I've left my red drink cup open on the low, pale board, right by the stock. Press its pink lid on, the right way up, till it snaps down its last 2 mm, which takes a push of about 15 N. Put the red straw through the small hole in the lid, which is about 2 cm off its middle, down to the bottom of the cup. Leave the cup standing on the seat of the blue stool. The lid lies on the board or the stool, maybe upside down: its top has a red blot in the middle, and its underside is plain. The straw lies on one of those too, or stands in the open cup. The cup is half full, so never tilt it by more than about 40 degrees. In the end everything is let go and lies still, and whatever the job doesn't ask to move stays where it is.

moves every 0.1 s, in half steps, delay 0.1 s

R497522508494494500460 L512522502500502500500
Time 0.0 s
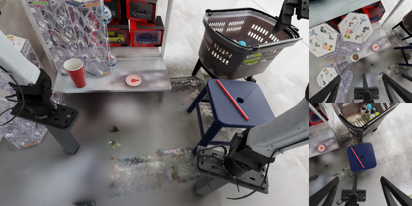C551 R593553355513588545597498476095 L424553404512588546596501472094

R495544515485490499460 L524542504503506499500
R492568523477484498462 L537562509504508499500
R489578530473480499482 L543560516510508497500
R492566527477482498491 L537540522514504497500
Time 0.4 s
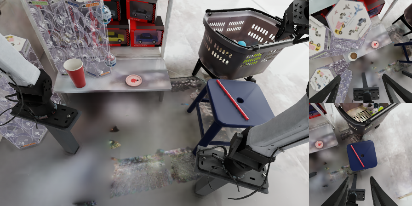C551 R592560357510592539598497481043 L428563403514590541595500467094

R492564527480480497500 L537540526517504495500
R493564525478480496500 L538542529518504496500
R490572526475478497500 L543552528517504495500
R490578528474478497500 L544554531517504495500
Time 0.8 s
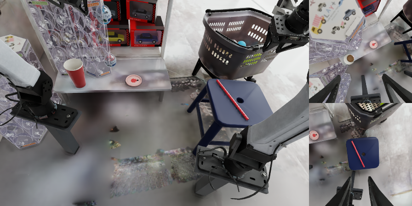C551 R591571361507596528599496490039 L434574404517590541593500463094

R490582526474478497500 L545554535517504494500
R489580526474476497500 L545554535517504494500
R489578526474476497500 L546552538517504494500
R489578524471476498500 L548554539517504494500
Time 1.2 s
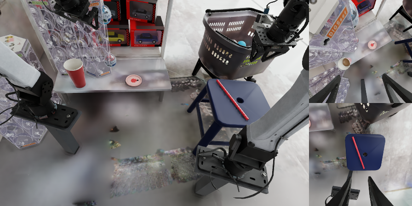C551 R590584366505599515600495502039 L441587406519589542591500458094

R488580521471476498500 L549560541515504495500
R488578521469476497500 L547566540513504494500
R488574521471476498500 L549564541513504494500
R489570524471476498500 L549564541513504494500
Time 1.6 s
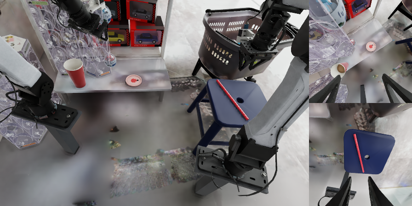C551 R589598370505600500599495513039 L447599408522588543589500454094

R493542519482482498500 L536536535513502494500
R494538517484484498500 L536536535513502494500
R493540514484484498500 L538542535513502492500
R491554518479482499500 L545562533511504493500
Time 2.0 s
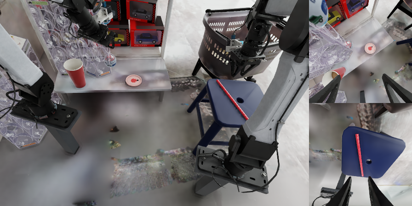C551 R588607374506599490598497522039 L453608411524586544588500452094

R490544509481486499500 L533548525508502495500
R492538504484488498500 L535544528510502495500
R494528504488490498500 L541540534513502492500
R495530509488488498500 L547560534511504493500
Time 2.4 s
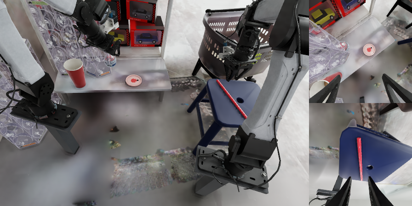C551 R587616376507598483596498527039 L458618414526586544586500449094

R494526504489490500500 L533548525508504495500
R494520500489492500500 L535546528508504495500
R495510496492494499500 L540544531511504493500
R495510496494496500500 L550560533511506493500
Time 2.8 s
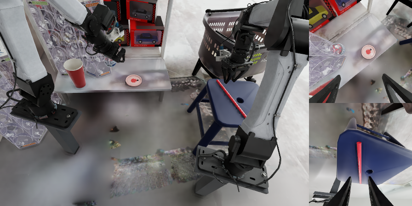C551 R587620377508598481595498530039 L462629416528585544585500447094

R495508496494496500500 L538544524508504495500
R494508494491496501500 L540538530511504493500
R493506491491496501500 L544538537513504492500
R493506489491496501500 L552556538512506491500
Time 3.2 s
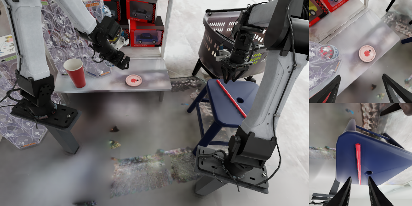C551 R587621378508598482595498531039 L467639417529585543583500444094

R493502491491496501500 L553564536509506493500
R493502491491496501500 L551554536512504491500
R493502489491496501500 L549538535514504490500
R495498490493498502500 L542524530512502490500
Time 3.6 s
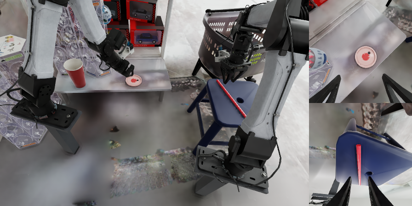C551 R587621378508598481595498532039 L472652419531585542581500441094

R497496490 L535518528512502491500
R498496493 L529516525509500493500
L527516520506500494500
L522516515506500496500
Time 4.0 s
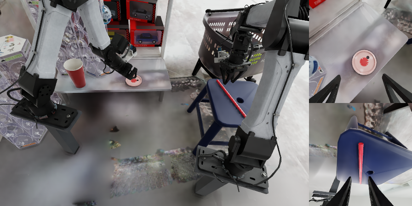C551 R586621377508597478595499532039 L476656421534583544580500440094

L521514514506500496500
L517514512
L517514512
L516514510
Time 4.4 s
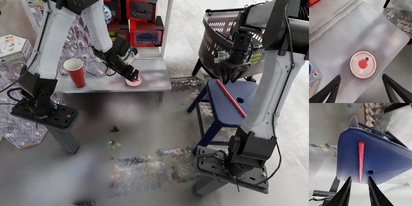C551 R586621377508597478595500532039 L478659421534583545579500439094

L516510508
L514506509
L511502510
L509500512
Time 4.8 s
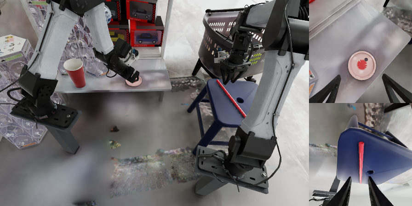C551 R586621377508597478595500532039 L479660421535582545579500439094

L507502509
L507502509
L506502506
L505500504
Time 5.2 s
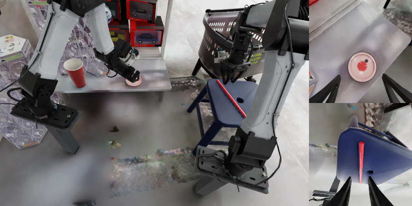C551 R586621377508597478595500532039 L479661422535582546579500439094

hold
hold
hold
hold
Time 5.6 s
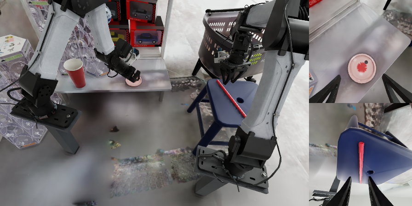C551 R586621377508597478595500532039 L480660422535581547580500440094

hold
R502512501500500500492 L502508501
R502524501500500500492 L505516504
R504538501500500500489 L507524505
R504550501500500500493 L509528505
R503542503 L506518502
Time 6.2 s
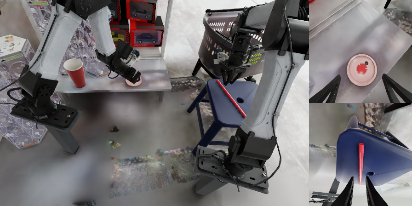C551 R586623377508597478595499532027 L481663423535581546580500439094

R503540503 L507516505
R504536506 L506514506
R505534504 L507516509
R504532501 L504516506
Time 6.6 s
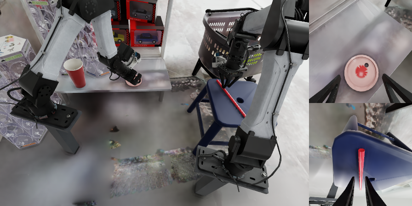C551 R586628377508597478595499532025 L482667423535581546580500439094

R504528499 L503516503
R504524499 L503514503
R504522499 L505514504
R503520499 L502514505
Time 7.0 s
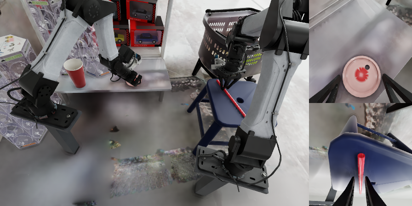C551 R586631377508597479595499532025 L482670424535581546580500439094

R503516499 L503512503
R503514497 L501508503
R503512497
R503512497
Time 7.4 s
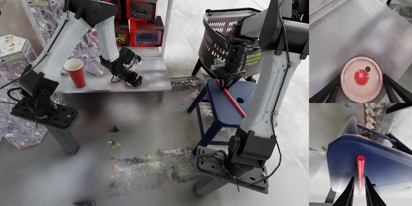C551 R586632378508597479595499532025 L483672425535581546580500439094

R503512497
R501510496
R501506496
R501504496
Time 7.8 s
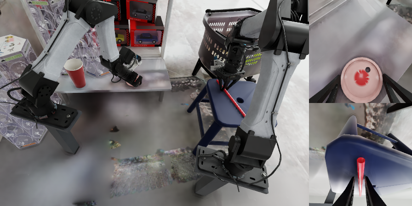C551 R586632378508597479595499532025 L483671425535581547580500439094

R501504496
R501504498
R499504497
R499504497
R499504497
R501504496
R501504498
R501504498
R499504497
R501504498498500499475 L498502499498500499488
R499504497498500499475 L498500499498500499488
R501504498498500499491 L501502498498500499492
R499504497500500500492 L501502498500502500493
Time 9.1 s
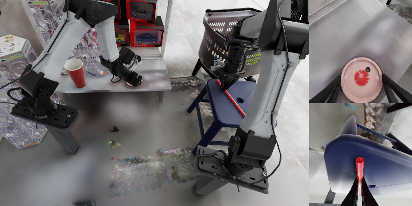C551 R587632378509597479594499533009 L483671425535581547580500439090

R501504498499500502492 L501500498500500500493
R499482497 L497484497
R501460498502502501492 L493468495
R502430501507504498492 L478446485499498502490
R504400501513508498492 L463422478497496501490
R509372512529512498492 L444400471500492500490
R515350524544518497492 L427390471503488497490
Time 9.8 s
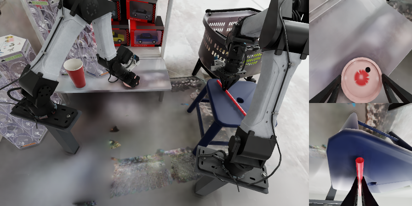C551 R587629376508597478595499532009 L479667420533583545580500440090

R518350528552524498492 L408394460503484499490
R517364523554526498492 L399404450503482499490
R516380521553526500492 L396408445500482500490
R518384528556526499492 L396410445500480500490
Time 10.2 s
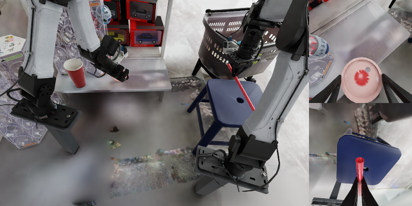C551 R589611379509600499597492523009 L464652413530583548585500447090

R516392531556524499492 L409424452500482500490
R516396533553522500492 L419438454500486500490
R512404532549520501492 L424454451497488501490
R509420527540516500492 L445472459495492502490
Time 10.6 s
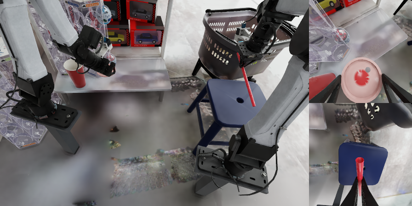C551 R592600380510598517599488511009 L449639407525581553590500457090

R509422527540514500492 L445474459495494502490
R510416525542514501492 L441474457495496502490
R514406526547516500492 L425470449495492502490
R512412526541514498492 L445476459
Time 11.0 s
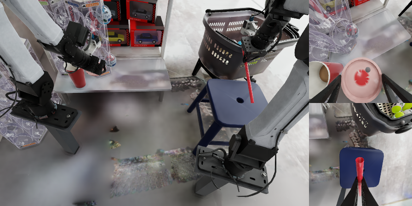C551 R593595382511596528599488504009 L439634402521581555593500464090

R511410528543512499492 L447484457495498502490
R511410528545512499492 L441492451493498502490
R515404524549514501492 L426490446493496502490
R513408524543512499492 L446490455
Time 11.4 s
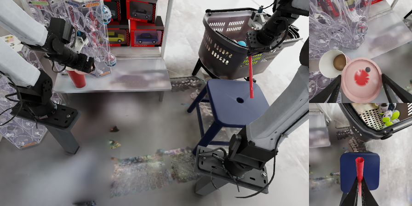C551 R595589383512591539599488498009 L428630399516581557596501471090

R511402528548512498492 L452494457494502500490
R511400529549512499492 L447502453492502499490
R512398526551514499492 L436500453494500498490
R515380529560514498492 L443500458496502499490
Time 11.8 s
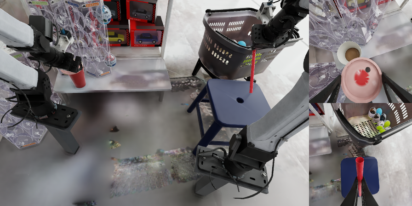C551 R596583385514586550599489491009 L415627395511581557598501479090

R516370531566514499492 L458502463498506499504
R513384528558512498492 L482502472499510497490
R511384529556510499492 L500500483501512498493
R509390529554508498492 L512498491503514497493
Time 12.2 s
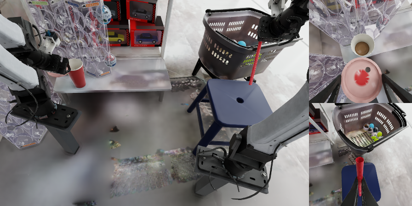C551 R598574387517575564598491484009 L406628390508582556599501484090

R508392524554508498492 L510496495503510497493
R506400519548508498492 L508496495501508496490
R505398517546506497492 L508498495501506496490
R505400517544506497492 L508498495501506498490
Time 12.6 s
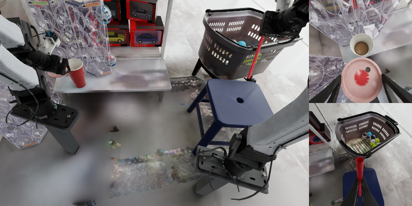C551 R599570389519566573598495480009 L406628390510582556598501481090

R504404512542506496492 L510496497501506498490
R504406512540506495492 L510496497
R503408510537504497492 L510496497
R503408510537504497492 L507496498
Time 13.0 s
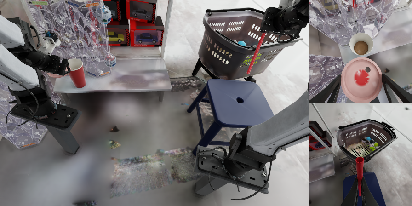C551 R599567391520560577597496477009 L406628389510582556598501480090

R502408507537504497492 L506494500
R502414505534504495492 L504494501
R501418503531502496492 L501496503
R501420503527502495492
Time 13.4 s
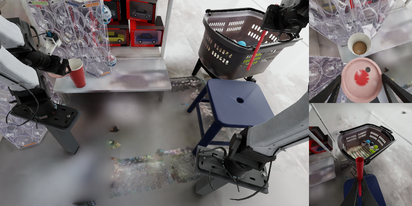C551 R599564392521556580597498476009 L407628389512582556598500479090

R500424500527502497492
R500426500525502496492
R500426500525502496492
R500434500523502496492
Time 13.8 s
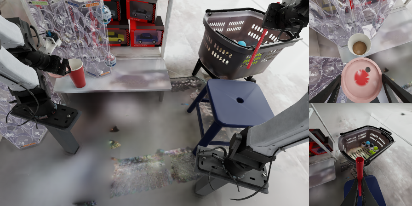C551 R600562392521553582597498476009 L407627389512582556598500478090

R501452503516500497492
R501476503509500499492
R501492503
R501496503
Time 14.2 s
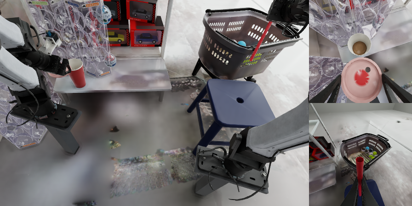C551 R600555392522546586597499475009 L407628389512582556598500478090

hold
L497498501502498501504
L497498501502498501490
L497498501502498501493
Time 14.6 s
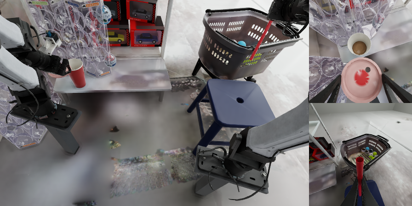C551 R600554392522545586597499475009 L407628389512582556598500478090

R500504500 L499498502502500501493
R500506500 L499498502502500501493
R500506500
R500506500
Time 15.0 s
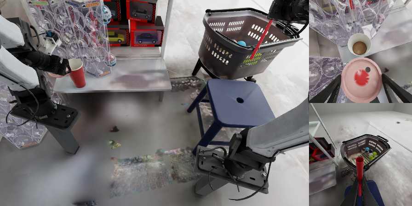C551 R600554392522545587597499475009 L407627389512582556598500478090

R500506500
R500506500
R500506500
R500506500
R500504500
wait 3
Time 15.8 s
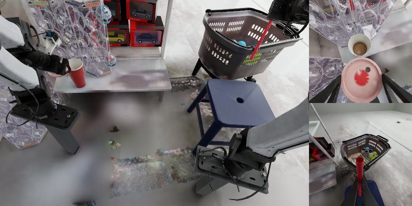C551 R600555392522545586597499475009 L407627390512581557598501478090

hold
L503506514
L506508530
L508512554
L505510574
L498502593506492502490
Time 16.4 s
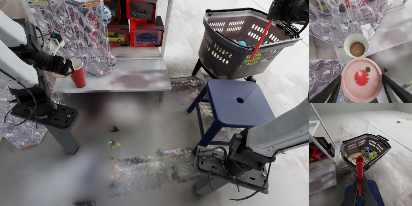C551 R600555392522545586597500475009 L410631392515583553597498476090

L493492602511490504490
L490490586511490506490
L491494571509492505490
L491500559507492505490
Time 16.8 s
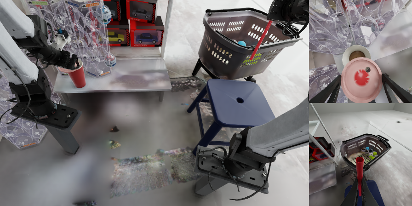C551 R600555392522545586597500475009 L412632403515583554597498476090

L492506550505494504490
L492504540503494503490
L492504533505494504490
L494506530505494504490
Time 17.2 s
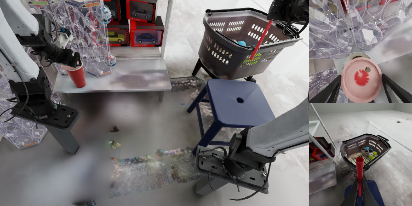C551 R600555392522545586597500475009 L412633409514582555597498477090

L494510528503496503490
L494510523
L492508521
L491508518
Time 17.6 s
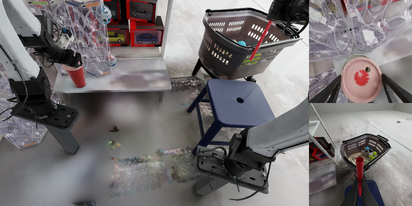C551 R600555392522545586597500475009 L412635410514582556597498478090

L492508516
L493508514
L493506512
L494504511
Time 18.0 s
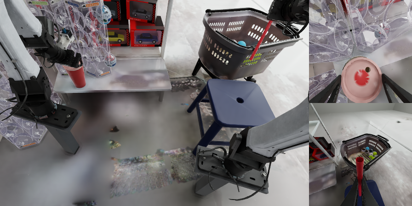C551 R600555392522545586597500475009 L412636411514581557597499478090

L493504508
L493504508499496504504
L494504506499496504490
L495504507499498502493
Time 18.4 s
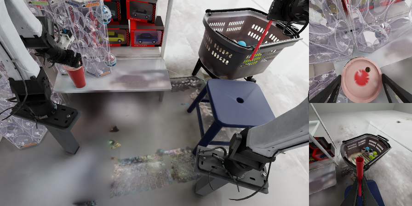C551 R600555392522545586597500475009 L411637412513581557598499478090

L495500507499498502493
L498498506500498500493
hold
hold
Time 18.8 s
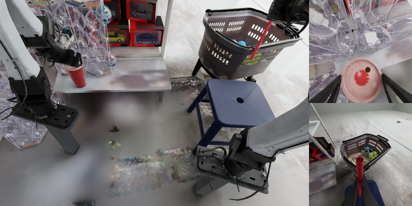C551 R600555392522545586597500475009 L411637413512581557598500479090

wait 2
L503502499
L504502499
L502504501
L502504501
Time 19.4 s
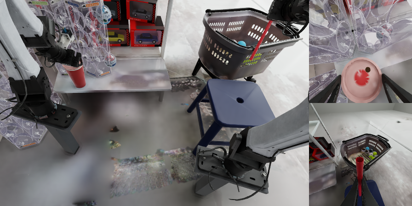C551 R600555392522545586597500475009 L411637413512581557598500479090

L500506500
L499506502
L499506502
L500508500
